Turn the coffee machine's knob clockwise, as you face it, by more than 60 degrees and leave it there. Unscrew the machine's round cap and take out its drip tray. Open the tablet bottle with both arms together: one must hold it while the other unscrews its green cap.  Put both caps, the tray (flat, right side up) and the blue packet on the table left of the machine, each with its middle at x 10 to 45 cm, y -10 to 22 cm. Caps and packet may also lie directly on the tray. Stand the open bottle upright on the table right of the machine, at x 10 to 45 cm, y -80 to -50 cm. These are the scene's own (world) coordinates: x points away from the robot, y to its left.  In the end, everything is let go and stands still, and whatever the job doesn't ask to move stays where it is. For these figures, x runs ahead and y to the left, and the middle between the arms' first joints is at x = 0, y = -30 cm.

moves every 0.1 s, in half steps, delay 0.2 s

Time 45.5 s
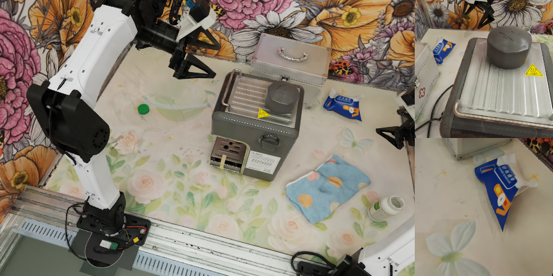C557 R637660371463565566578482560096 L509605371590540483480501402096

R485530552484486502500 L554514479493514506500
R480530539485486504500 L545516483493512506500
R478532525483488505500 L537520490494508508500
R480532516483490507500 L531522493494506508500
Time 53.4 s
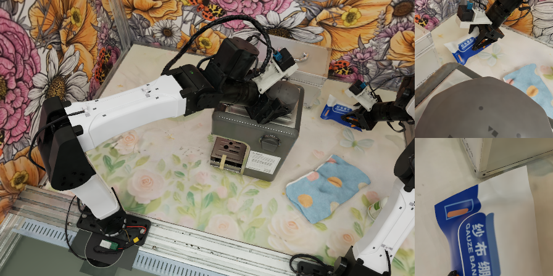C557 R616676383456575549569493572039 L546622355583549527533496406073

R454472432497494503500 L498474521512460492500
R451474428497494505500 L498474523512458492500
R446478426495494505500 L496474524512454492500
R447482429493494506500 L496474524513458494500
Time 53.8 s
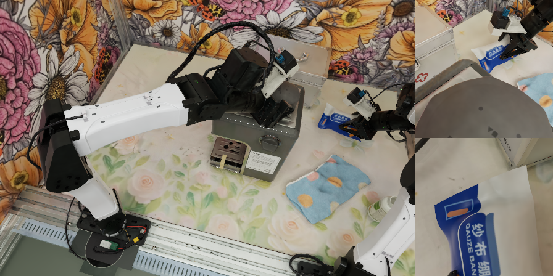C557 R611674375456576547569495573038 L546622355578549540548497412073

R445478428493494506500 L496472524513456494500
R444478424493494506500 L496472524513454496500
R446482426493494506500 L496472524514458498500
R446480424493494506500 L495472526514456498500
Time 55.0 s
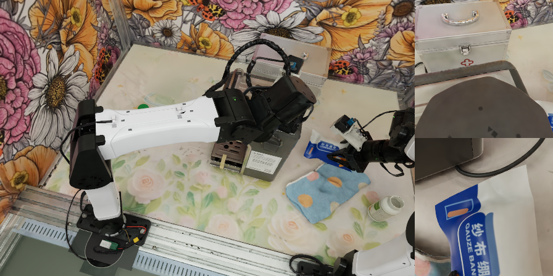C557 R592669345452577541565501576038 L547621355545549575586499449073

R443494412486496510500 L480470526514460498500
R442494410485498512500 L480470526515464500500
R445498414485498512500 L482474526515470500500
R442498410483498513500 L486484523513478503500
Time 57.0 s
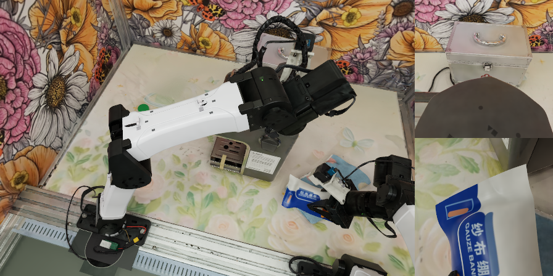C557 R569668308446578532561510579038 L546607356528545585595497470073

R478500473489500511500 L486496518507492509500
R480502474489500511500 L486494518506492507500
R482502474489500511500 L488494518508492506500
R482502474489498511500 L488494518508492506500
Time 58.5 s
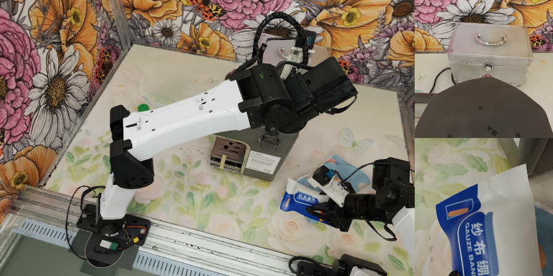C557 R568668306445578530561513578038 L546606356527546585595498470073

R488498485494500508500 L488494518507492504500
R488498485494498508500 L488494518507492504500
R488498485494498508500 L488492518507492504500
R488498485494498508500 L488492518507492504500
R488498485494500508500 L488494518507492504500
R488498485494500508500 L488492518507492504500
R488498487496500507500 L488492518507492504500
R490498488498500507500 L488492518507492504500
R491500490497500505500 L488492518507492504500
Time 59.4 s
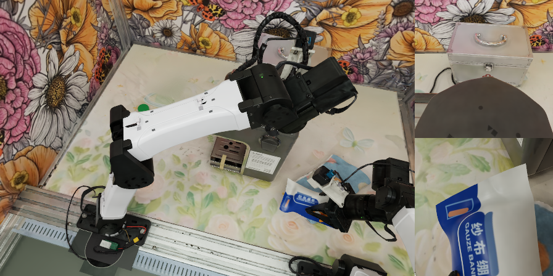C557 R567668306444577529561514578037 L546606356527546585595498470073

R480498489497496505500 L480490533507492504500
R472496489497492505500 L473488547507496504500
R462494490497490505500 L462488564505500503500
R459494495497492505500 L451482572504506501500
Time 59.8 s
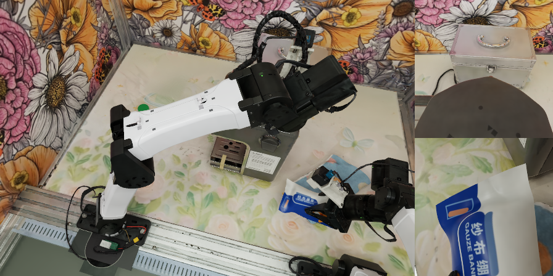C557 R566668305443577528558515580037 L545606359524545586596501472073

R460494497497492505500 L449462570504510493500
R456494500499494502504 L452452565503514489500
R455494502499494502500 L457456562503516487500
R452494505498494501500 L461470563503520489500
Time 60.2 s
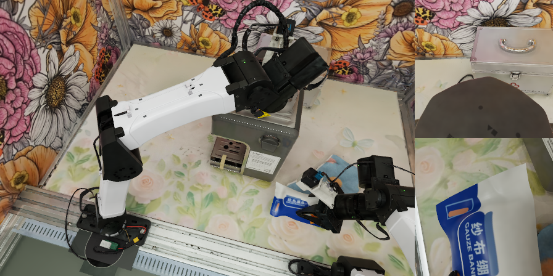C557 R559667304439576522551517584037 L535608373520546587597505474073

R471496508 L478478541502518491500
R468498513499502498500 L477480537504518491500
R461496517499502498500 L473478538503518489500
R447496519501498498500 L459482547504520491500
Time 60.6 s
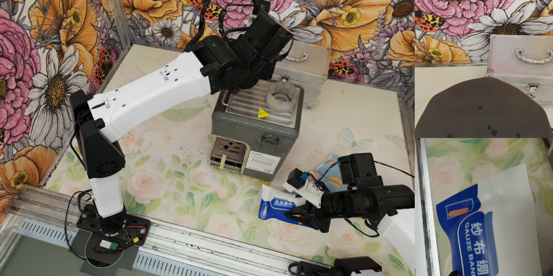C557 R552666303438576518547518587037 L528608384523546586596505472073

R462496521 L465472539505516488500
R462492529504506499500 L466474534507516488500
R457488533506506500500 L467480532507518488500
R447486533506502500500 L456490537507518488500
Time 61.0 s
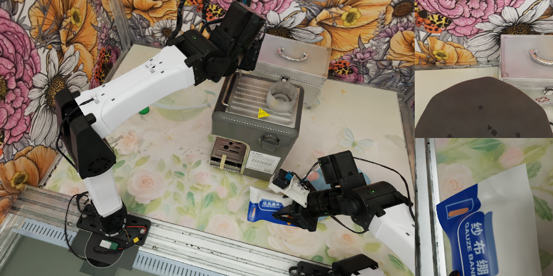C557 R544667303437577513543520588037 L519610392525548584595505470073

R460482534509506502500 L465482530507514488500
R457480539511508501500 L466484526509516487500
R450482539511508501500 L467486524511518487500
R440482539509504502500 L457496524509518487500
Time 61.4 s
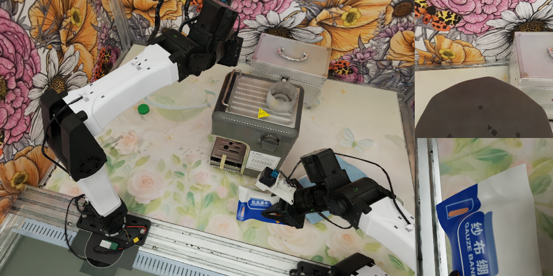C557 R537668304438577511541521589037 L511614399526549583595504468073

R455480539509506502500 L465486522511514489500
R456480543511508503500 L469486517511514487500
R450480543511510503500 L468492513513514486500
R439484544511508503500 L456502514513514488500
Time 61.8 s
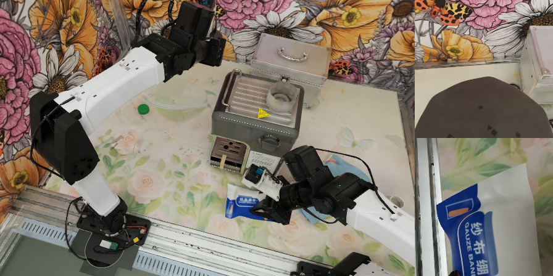C557 R530668306438578510540521589037 L501619404527550582594504467073

R451482540511508503500 L464492514513512488500
R452480544512510505500 L470492510515512488500
R448480543512510505500 L471494508515514488500
R436482547510510506500 L460508505515512488500
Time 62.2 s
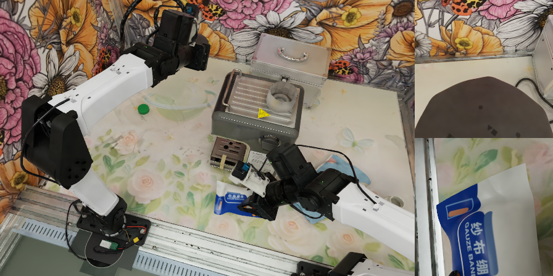C557 R522669309439579511541520589037 L492627407528551581594503466073

R449480541510508506500 L469494507516510489500
R450480543510510506500 L472496504516510489500
R446480544512510505500 L474498503518512489500
R434484545511508503500 L463510502518510489500
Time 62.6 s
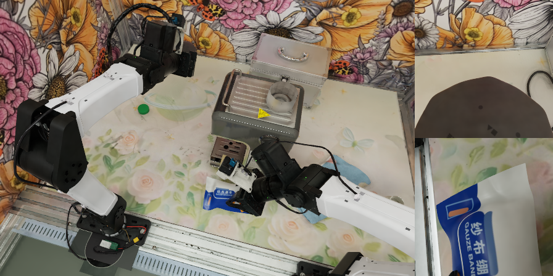C557 R515669313439579512543520588037 L483634409528552581594502466073

R449484539510508506500 L470500504516508489500
R449482541510510506500 L476500504518510491500
R447482542510510506500 L476500504520510490500
R434484545510510506500 L464516504518508491500
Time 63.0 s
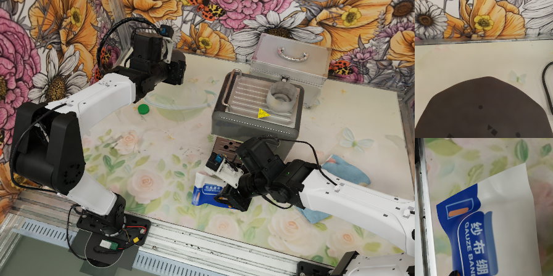C557 R508670315440579512543520588037 L475642409527552581595501467073

R447484540510508506500 L474504503516508491500
R448486537510510506500 L478502504518508491500
R444486538510510506500 L479506506521508492500
R433486541510510506500 L468526505519506493500
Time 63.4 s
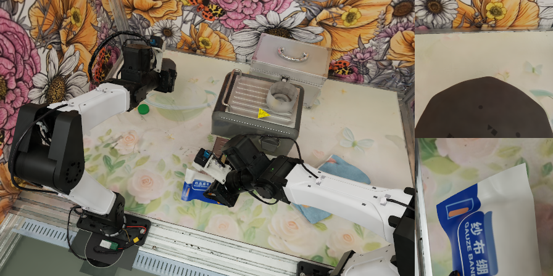C557 R501671319440579514545519587037 L467651409526551582595500469073

R446486538510510506500 L479516506515506494500
R446484538510510506500 L479520508515506494500
R444484536510510506500 L477524508517506495500
R432486539510510506500 L466542505515502496500
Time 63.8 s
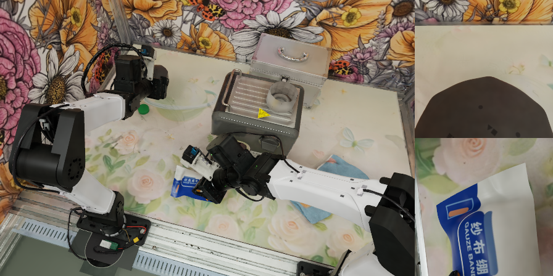C557 R493672321441579515547519586037 L460658409525550583596500472073

R445486534510510506500 L479530506513504496500
R446488531510510506500 L477522506515504496500
R443488532507512504500 L469514509517502495500
R431488536507512504500 L454526506517498495500
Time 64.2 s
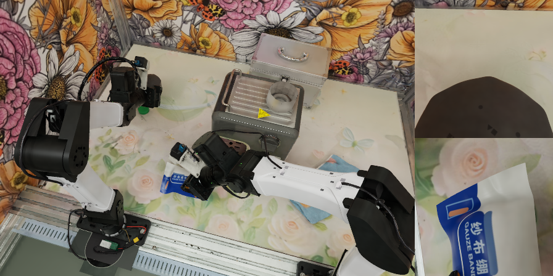C557 R485673324441579517549518585037 L453668409521551583597500475073

R444488532507510504500 L470520504513500496500
R452492528507510504500 L466510503515502496500
R450496528507510502500 L457498503518500497500
R438498530507510502500 L438504502516498498500
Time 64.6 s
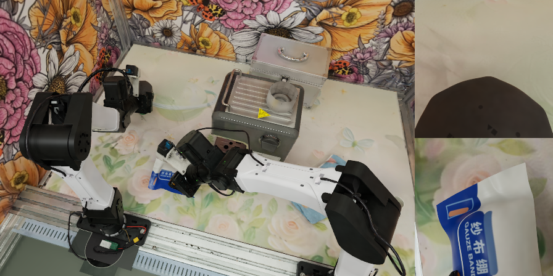C557 R477673327441578519551518584037 L445676409516551585598499481073

R449496525507510502500 L456504500514500498500
R453500523505510503500 L458500499512502499500
R449502525504512501500 L454494498514502498500
R438504530505512503500 L441494498512500499500
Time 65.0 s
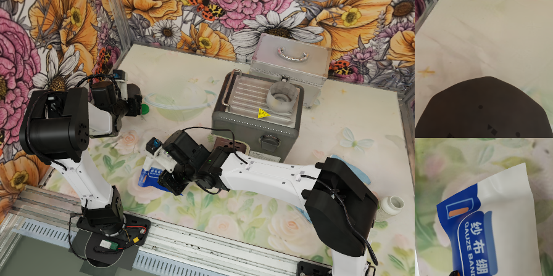C557 R469674328441578520552518583037 L433679409510549587599499489073

R431518527504512501500 L439506496512500499500
R430532525504512501500 L451514497510504499500
R448526523504510501500 L481508499510508499500
R472536518506510500500 L502514501510512499500
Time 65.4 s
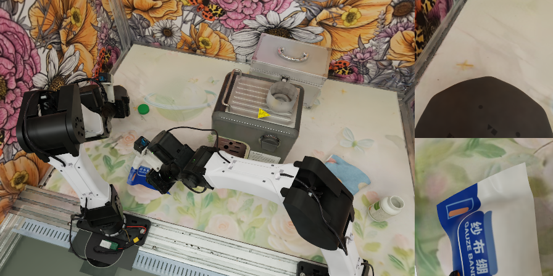C557 R458677331441578521554519582037 L420682408504548588600499496073

R486536516507508502500 L518516503513514501500
R490530517507508504500 L519520501513512501500
R495534514507506502500 L520516497512512499500
R497526511507506502500 L516494500515510500500
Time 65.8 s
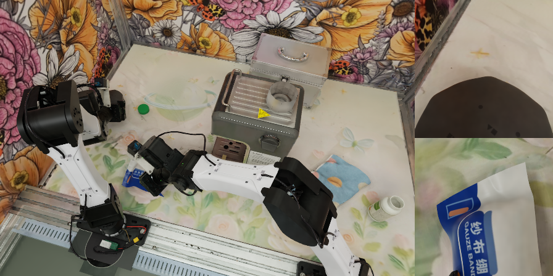C557 R456683332442578522555518581037 L418689408504549587600499496073

R499522511506506500500 L516482504515510500500
R501522510504506499500 L518482503512510499500
R501522510503506497500 L517484502510510499500
R501522510503506497540 L517488502508510500524
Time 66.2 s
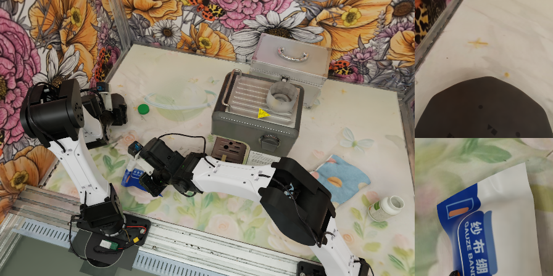C557 R455684332440577523555519581037 L418690408504547588600500496073

R501520510503506497540 L517488502508510498524
R499518511503504497540 L517490502508510498515
R498512509504504499522 L517492502508510498500
R497510511504504499512 L519474501506510498500
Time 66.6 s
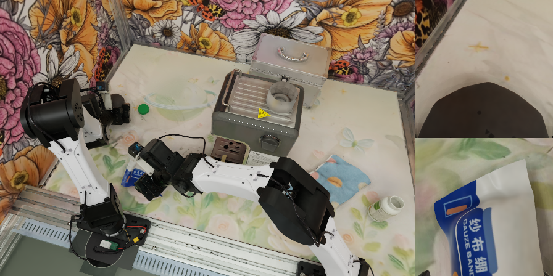C557 R455685332441577523556518581085 L418689408504547588600500496096

R497508511504504499500 L518458499506510498500
R504500507504504499500 L518430499506510498500
R511488503506504498500 L516400500506510498500
R511488503506504498500 L517416502506510498500
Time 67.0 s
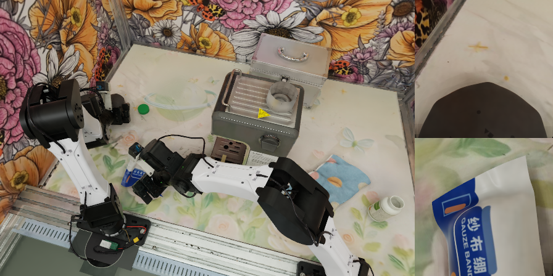C557 R455686332441577523556518581096 L418688408504547588600500496096

R522468498506504500500 L530438490496514493500
R530442496507504502500 L547468475482516488500
R542418493507506504500 L569482456468522482494
R546400494510506508500 L588480449463526479494
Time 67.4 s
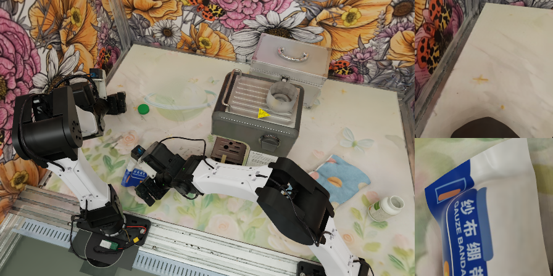C557 R458688330443579522556518581096 L418675408504545589600500495096

R533418499510504508500 L576490458472524481487
R542432495510506506500 L579504449465522479487
R554442491509508504500 L585512441458522476487
R550458494506508500500 L575500455467520480487
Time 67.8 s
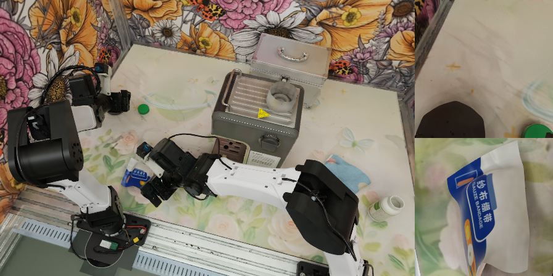C557 R464676327441577523556518581096 L427672403514558580599493488080

R553450498510510506500 L575484456469520479487
R562450499515512508500 L577482454465520479487
R562462498512512507500 L571482458469518479487
R561456502515516510500 L571480456469518479487
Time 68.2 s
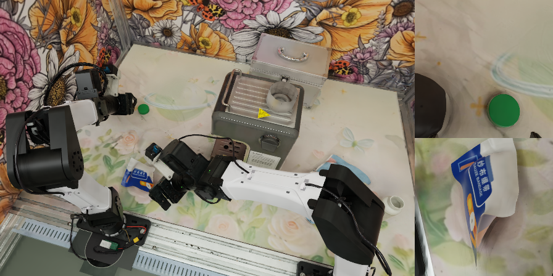C557 R472673323442578523557518581096 L435672398523569569597485483063

R559452504518518514500 L570484452465518479490
R557460503518516512500 L563484458467518480495
R559458504518518512500 L560494461465518479500
R562458506520518513500 L554514456459520478500
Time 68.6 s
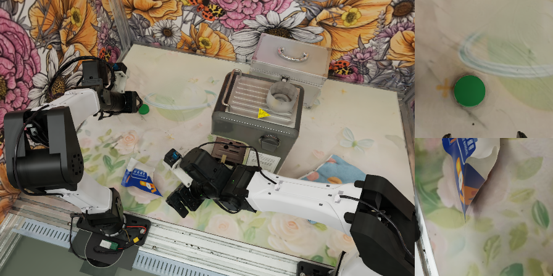C557 R485671318443577528560516578096 L444669394532577555595476479046

R557466505518518512500 L548524458461518480500
R563464503518518512500 L554532454461520478500
R565462503518518514500 L558534453461522478500
R559466504518518512500 L556528462467520480500
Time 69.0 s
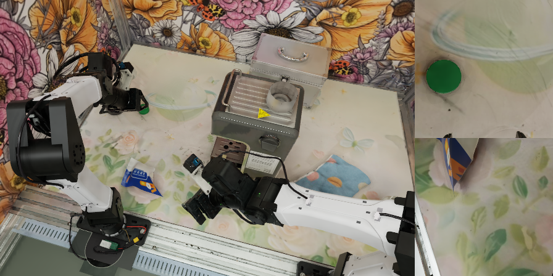C557 R495669315443575534563513576096 L448672390539584539592467480046

R561466504517518510500 L571522456467522480500
R563468503519518509500 L584516452469522479500
R563474501517518508500 L585510454471520479500
R563476501517518508500 L589504453471516479500
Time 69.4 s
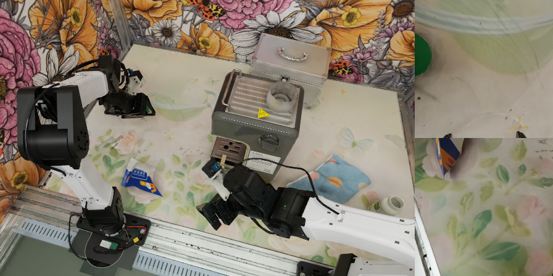C557 R504667312443572540566512574096 L454677387544587523589460479046

R561478504516518506500 L592498452471512479500
R568484500516518504500 L601492451473512478500
R553486504511516503500 L580490459478508481500
R552488502513516503500 L578490460477506484500
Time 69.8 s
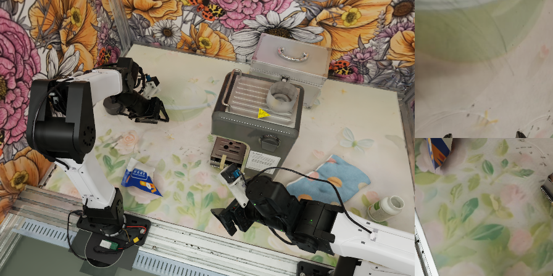C557 R515664309442567547569510571096 L468679381550586508584453474046

R558492501513518503500 L582488459475506484500
R571496495515518502500 L597488454473508485500
R556494501513516501500 L580488457477506484500
R551494503513516501500 L576490458475504486500
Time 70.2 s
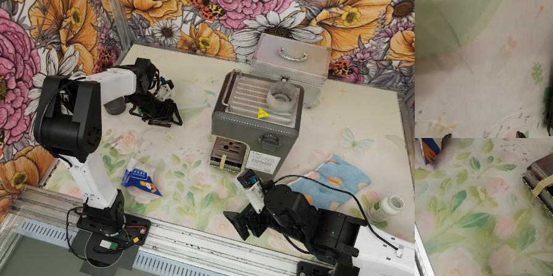C557 R523663307443563553572508569096 L479678377553585499582449474046

R549498505512516499500 L580492457475502486500
R554500502514516498500 L586494458476504488500
R545496504512514499500 L578494460478504487500
R539498506512514499500 L564500470482502488500
